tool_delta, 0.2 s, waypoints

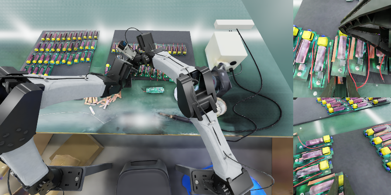R -124 533 465, -77 57 28, 35 1 94, 9. L -131 547 377, -2 73 68, 100 1 2, 18. Camera 566, -1 90 43, 100 1 0

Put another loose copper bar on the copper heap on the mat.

R500500500500500500501 L499499500500499500483
